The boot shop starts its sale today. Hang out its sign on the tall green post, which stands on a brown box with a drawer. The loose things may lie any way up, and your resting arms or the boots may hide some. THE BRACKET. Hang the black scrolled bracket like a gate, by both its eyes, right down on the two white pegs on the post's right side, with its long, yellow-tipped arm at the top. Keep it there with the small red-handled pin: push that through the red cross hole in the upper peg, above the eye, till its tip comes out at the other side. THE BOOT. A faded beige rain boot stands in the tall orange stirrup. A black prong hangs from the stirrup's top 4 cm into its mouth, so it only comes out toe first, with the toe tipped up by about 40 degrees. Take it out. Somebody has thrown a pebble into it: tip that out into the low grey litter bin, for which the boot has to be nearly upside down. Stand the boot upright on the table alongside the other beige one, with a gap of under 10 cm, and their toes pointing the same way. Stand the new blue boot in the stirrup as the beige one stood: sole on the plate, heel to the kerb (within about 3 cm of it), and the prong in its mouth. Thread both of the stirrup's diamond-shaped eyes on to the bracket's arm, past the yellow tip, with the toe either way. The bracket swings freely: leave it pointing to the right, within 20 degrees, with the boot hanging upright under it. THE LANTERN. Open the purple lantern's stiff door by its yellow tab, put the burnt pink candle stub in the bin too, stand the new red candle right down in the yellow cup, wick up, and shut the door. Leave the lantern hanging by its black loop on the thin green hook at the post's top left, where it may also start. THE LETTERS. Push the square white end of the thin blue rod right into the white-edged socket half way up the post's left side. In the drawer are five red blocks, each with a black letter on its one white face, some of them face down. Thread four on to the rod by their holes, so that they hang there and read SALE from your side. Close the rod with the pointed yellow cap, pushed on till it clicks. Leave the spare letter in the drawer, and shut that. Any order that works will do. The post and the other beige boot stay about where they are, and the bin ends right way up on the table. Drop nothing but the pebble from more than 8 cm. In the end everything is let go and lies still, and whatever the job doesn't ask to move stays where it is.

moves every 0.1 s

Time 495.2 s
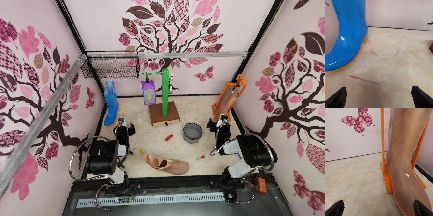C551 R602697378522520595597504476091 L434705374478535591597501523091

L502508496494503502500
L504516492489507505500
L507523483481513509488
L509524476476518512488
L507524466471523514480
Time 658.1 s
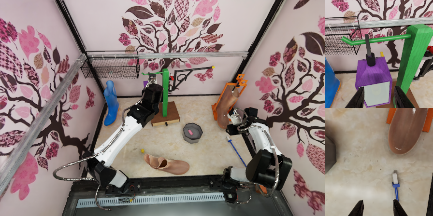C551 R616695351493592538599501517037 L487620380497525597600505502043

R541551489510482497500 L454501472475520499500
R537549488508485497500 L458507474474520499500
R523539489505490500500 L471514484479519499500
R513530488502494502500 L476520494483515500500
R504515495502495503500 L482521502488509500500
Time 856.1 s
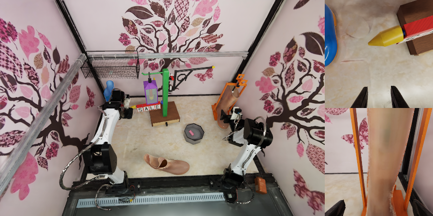C551 R627692397502499600600499498088 L446676374506588547599500488034

R499508497497500502500
R499508497497500502500
R499507497497500502500
R499505498
R500502499
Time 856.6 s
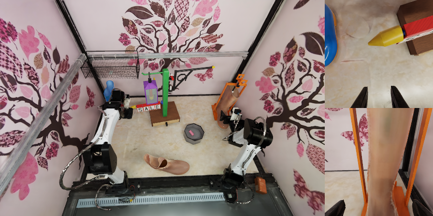C551 R626695396502502600600501498088 L446676374506588547599500488034

hold
R500498500
R500498500
R500497500
R500498500
R500498500
R500497500
R500497500
R500498500
R500498500
R500498500
R500498500
R500498500
R501499503
R502499506500501499500
R504499515
R506499523500502498500
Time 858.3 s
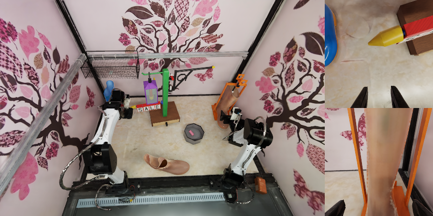C551 R627694398502502600600501498088 L446676374506588547599500488034

R505499528
R503507529
R500514526496501500500
R500515523496501500500
R501513517497501500500
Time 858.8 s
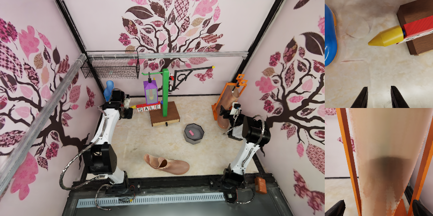C551 R628691406502499600600500498088 L446676374506588547599500488034

R501511514
R500512510
R500512508
R499512506498501499460
R500512506498501499460
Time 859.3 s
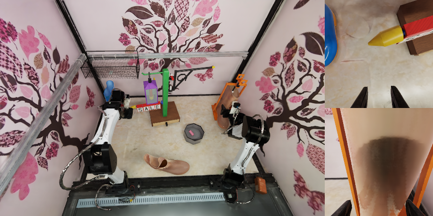C551 R628691408502500600600500498063 L446676374506588547599500488034

R500511506498501499460
R499511506498501499460
R499511505498500499460
R499511503498501499460
R499511502
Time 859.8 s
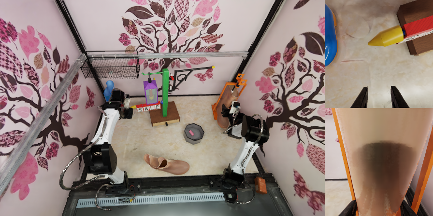C551 R628691409502498600600500498055 L446676374506588547599500488034

R499510501
R500511501497500499490
R500511501497500499490
R500510501497500500490
R500511501496501500490
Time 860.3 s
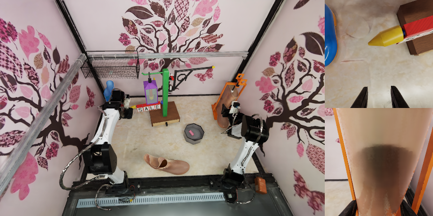C551 R628691409502498600600500498055 L446676374506588547599500488034

R500511500496501500490
R500511500496501500490
R500509500496500500490
R500508500495500500490
R500506500495500500490
R500503500495500500490
R500500500496501500490
R500497499496500500490
R500498499497501500490
R501498499
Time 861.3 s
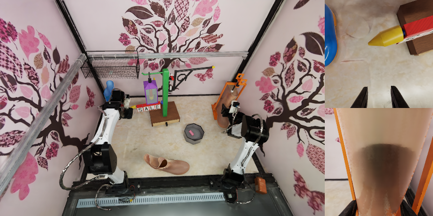C551 R628691410502499600600499498055 L446676374506588547599500488034

R501498498
R501498498
R501498498
R501498498
R501498498
R501499498
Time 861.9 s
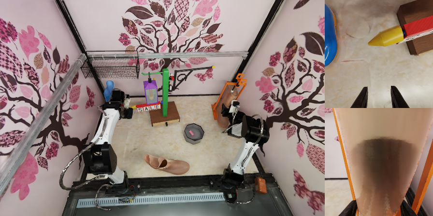C551 R628691410503501600600499497055 L446676374506588547599500488034

R501499498
R501499498
R500499498
R500499498
R499498499
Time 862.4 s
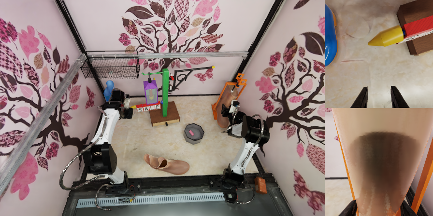C551 R628691410503502600600499497055 L446676374506588547599500488034

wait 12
R500499500500499500490
R500500499499500500490
R500499497498500500490
R500499496497500500490
R501497493495500500490
R501495492495500500490
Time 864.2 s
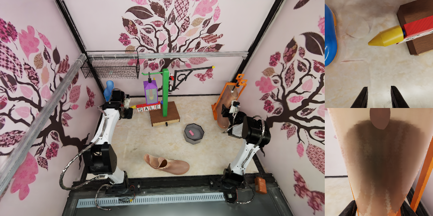C551 R627691408503505600600500497055 L446676374506588547599500488034

R502494489493500500490
R502493487493500499490
R502493484490500499490
R502492482489500499490
R502493481486499500490
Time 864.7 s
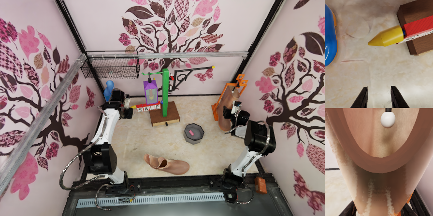C551 R627689402504518598600500496055 L446676374506588547599500488034

R501493480484499500490
R500493480483499500490
R499494481482498500490
R499494483482498500490
R500494484480498501490
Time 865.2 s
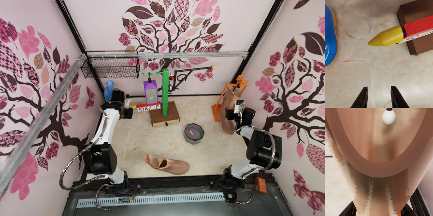C551 R627685394503537593600499497055 L446676374506588547599500488034

R500494483479499501490
R500495481477499501490
R500495480477500501490
R500496478477500501490
R500495475479500501490
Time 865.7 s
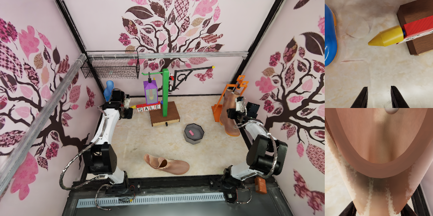C551 R626684388501560580600500498055 L446676374506588547599500488034

R499493472481500501490
R499485472489499500490
R498482469493499499490
R498479469
R498477470503499498490
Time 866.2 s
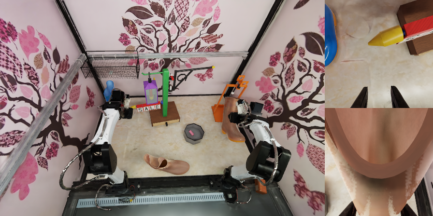C551 R625684374500574567600501498055 L446676374506588547599500488034

R498477472506499498490
R498478473506498498490
R498477481507497498490
R498477487507497499490
R499478495508497499490
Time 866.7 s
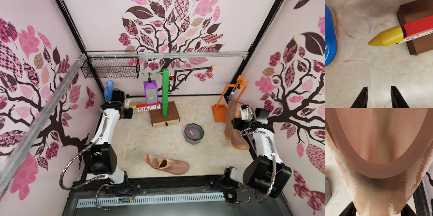C551 R625681362503574567600500496055 L446676374506588547599500488034

R500479500508498499490
R500481504508498498490
R500482507508498498490
R501482508508497498490
R501481509508497498490
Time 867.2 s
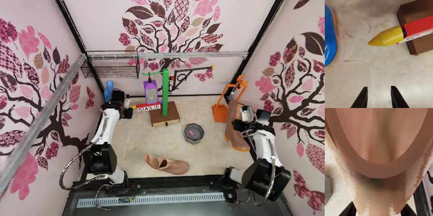C551 R624681360503574567600500496055 L446676374506588547599500488034

R501481510508497498490
R501481510508498499490
R501481510507498498490
R503482509507499498490
R503484508506499498490
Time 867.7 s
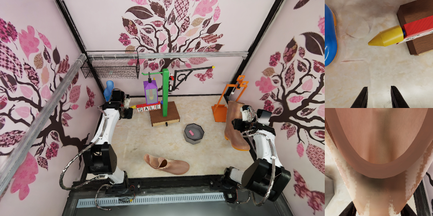C551 R624679361501572570600501498055 L446676374506588547599500488034

R503486506505500498490
R502491504503500498490
R501496502
hold
hold
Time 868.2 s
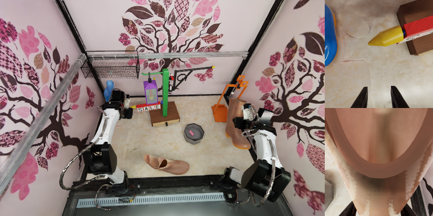C551 R625676363502569573600499498055 L446676374506588547599500488034

hold
hold
hold
hold
R501502499
R501502499
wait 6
R495503492496497498490
R491506485492495495490
R479506471487489489490
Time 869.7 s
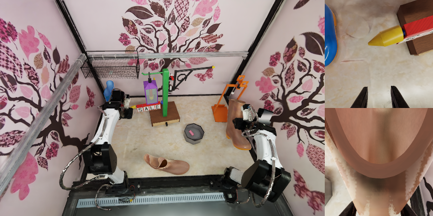C551 R624677361503571570600496500055 L446676374506588547599500488034

R468503461483483484490
R460501451479475479490
R459502446476470477490
R463505443474468476490
R467506441473466477490
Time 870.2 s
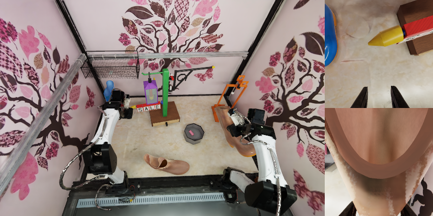C551 R608673347501582557589474536055 L446676374506588547599500488034

R473506443472466477490
R477506446472466478490
R483505452476470480490
R488505457478473483490
R495505468483482487490
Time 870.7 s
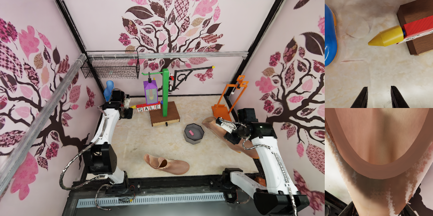C551 R597670334499591540560468573055 L446676374506588547599500488034

R498504477488488490490
R502507483490493493490
R505508486491497494490
R506508487492499495490
R506508488492499495490
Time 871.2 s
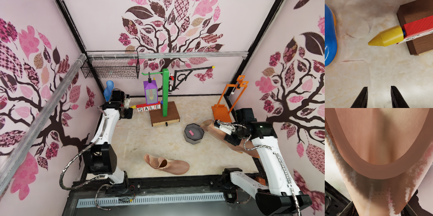C551 R595670332500593538553468578055 L446676374506588547599500488034

R506508489492499495490
R506508489492499496490
R505507490493500496490
R504505492495500497490
R503503495497500498490
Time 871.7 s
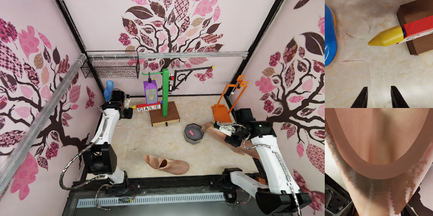C551 R596671329503595532551471581055 L446676374506588547599500488034

R501502497
hold
hold
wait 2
R501501504500499498490
R503502507500497495490
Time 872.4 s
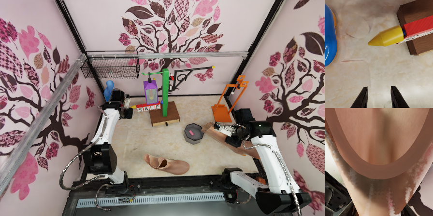C551 R597672329504595531550471582055 L446676374506588547599500488034

R504503514499493490490
R505504520498490486490
R505505529497486481490
R505504534496483478490
R503501537495480474490
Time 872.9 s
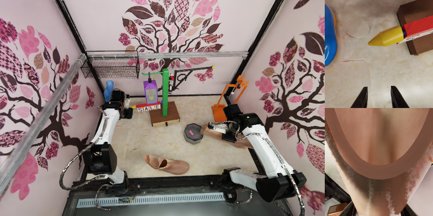C551 R596675337517596525530471591055 L446676374506588547599500488034

R502498537495479472490
R498492535496478470490
R496486532497478470490
R493480528500477469490
R492476526502477469490
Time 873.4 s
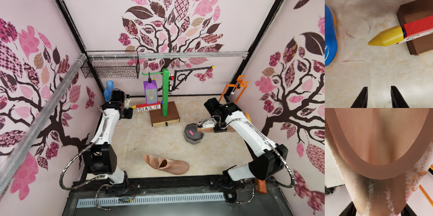C551 R588674351536589530490472595055 L446676374506588547599500488034

R490476520505477469490
R489475518507477468490
R489477514510477468490
R488477513513477469490
R488479509515479469490
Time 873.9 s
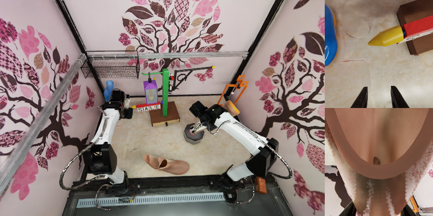C551 R576669356545573551451473583055 L446676374506588547599500488034

R489483503515480468490
R488483497516482467490
R487481494518484467490
R485481493519486467490
R483484493519488467490
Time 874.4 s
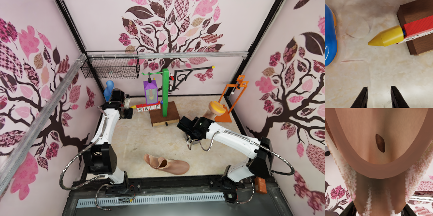C551 R564669353546551572423484561055 L446676374506588547599500488034

R485489495516491470490
R488493495513493472490
R496492497511495478490
R500490498509496482490
R506488500508498486490
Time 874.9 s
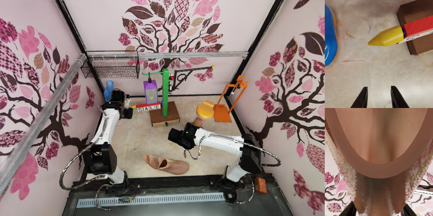C551 R556671350547538580415495553055 L446676374506588547599500488034

R509488501507499487490
R510487502507499489490
R510487502507499489490
R509487502507499489490
R509487501507499489490
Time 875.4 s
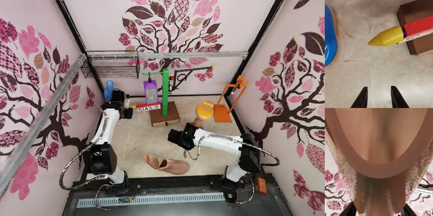C551 R556671350548535580415496552055 L446676374506588547599500488034

R509488501506499490490
R506490501505499492490
R503492502504499495490
R501494502503499497490
R501497501
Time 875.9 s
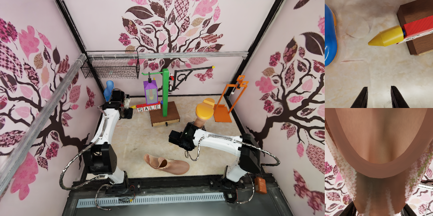C551 R558668351550528582414500552055 L446676374506588547599500488034

hold
hold
hold
hold
R500501499498501505490
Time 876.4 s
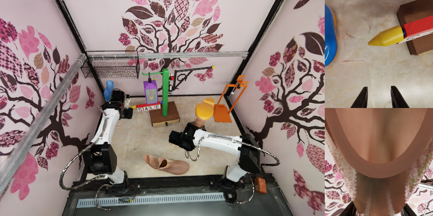C551 R558668351550527583414501551055 L446676374506588547599500488034

R500502499497502509490
R501500498495504518490
R501498496493505527490
R499491495492506539490
R495485496493505547490
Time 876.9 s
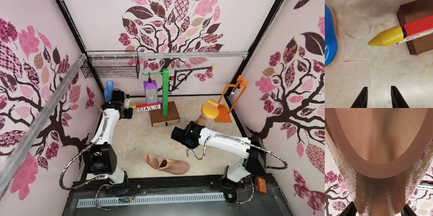C551 R560666350546540579418485555055 L446676374506588547599500488034

R486482495494503553490
R479481495496500555490
R467484495498497557490
R459485495500496558490
R450490494500494560490
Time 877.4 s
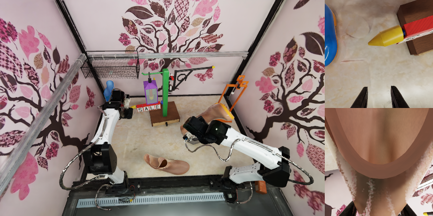C551 R558658347518559578440443557055 L446676374506588547599500488034

R444496493500493560490
R439502491498491561490
R434502490497490562490
R432498489496488564490
R431493487495486565490
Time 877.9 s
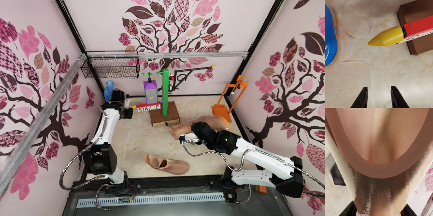C551 R548668341482563575478423560055 L446676374506588547599500488034

R431485487494483565490
R432476486494480565490
R433467487494477564490
R433460486494475563490
R433453485492471562490
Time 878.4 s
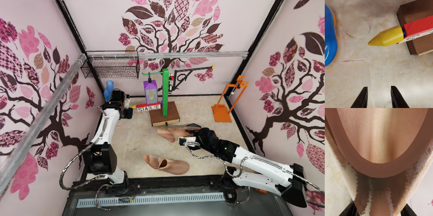C551 R536679337446555564513431571055 L446676374506588547599500488034

R433448484491469561490
R433448481485465558490
R431457474480459553490
R432464469473454547490
R438470465469452542490
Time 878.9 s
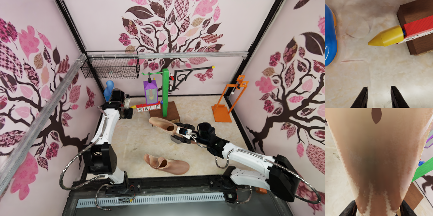C551 R521673343416528547533457584055 L446676374506588547599500488034

R445476466466451535490
R451480468465450529490
R460488471471454523490
R469491474478459520490
R480494475490467517490
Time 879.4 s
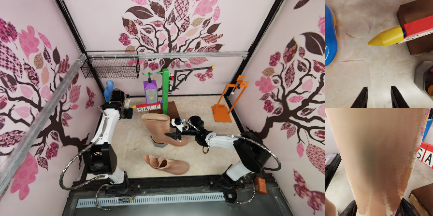C551 R506678346402516513513499599054 L446676374506588547599500488034

R487507477497474513490
R493515475499479509490
R496523475498482504490
R499527476496484501490
R501530475494485498490
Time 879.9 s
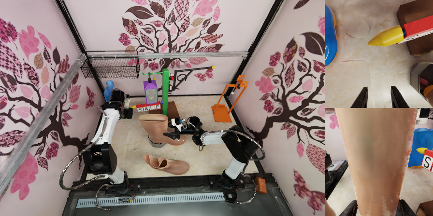C551 R504678346400505505505499600054 L446676374506588547599500488034

R501530476494485496490
R501530476493486495490
R501530476493486495490
R501530476493486495490
R501530476493486495490
R501530476493486495490
R501530476493486495490
R501530476493486495490
R501529478493487495490
R501527480493488495490
R501523483494490495490
R501519486494492496490
R501511491496494497490
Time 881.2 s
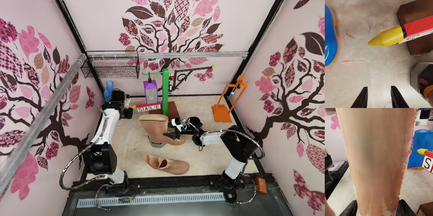C551 R504678346400504505505499600054 L446676374506588547599500488034

R501504495497497498490
R501497497498498498490
R500492498499497499490
R501483495499495499490
R500474492500493500490
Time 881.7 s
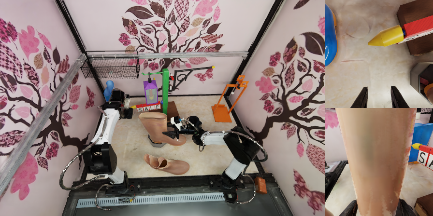C551 R504678348401510512512504599054 L446676374506588547599500488034

R501462489502491502490
R500449487505489505490
R507442486509487508490
R513436486512487511490
R527441488514488512490
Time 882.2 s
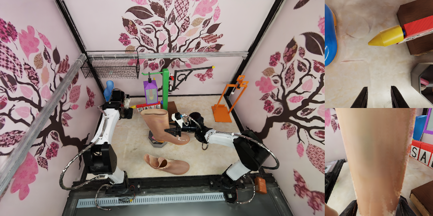C551 R508674351403517517518509598054 L446676374506588547599500488034

R537448488514488513490
R543456487514488512490
R543465485512487510490
R535466483513486509490
R528465481513486509490
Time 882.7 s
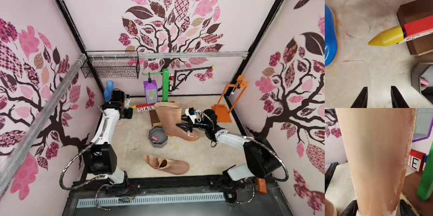C551 R527670357404513526527509596054 L446676374506588547599500488034

R518466479514486508490
R510468478513485507490
R502469477513484507490
R498470476513484507490
R496471476513484507490
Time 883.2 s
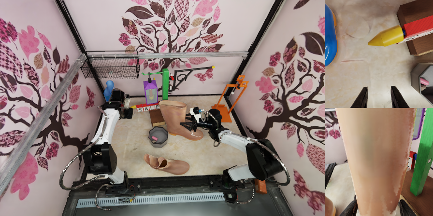C551 R531669358405513528529509595054 L446676374506588547599500488034

R496471476513484507490
R496469476514484507490
R496468477514484507490
R496469478514484507490
R496473480512486506490
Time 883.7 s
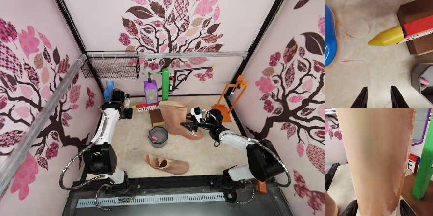C551 R531666356403509524525506597054 L446676374506588547599500488034

R496479483510488505490
R496483486508490503490
R497488490507492502490
R498491493505495501490
R499494497503497501490
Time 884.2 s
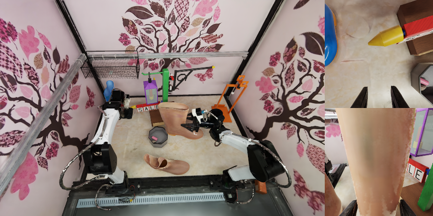C551 R531662352401504515515500599054 L446676374506588547599500488034

R499496500
R499498502
R500500503
R500502503
R500503502
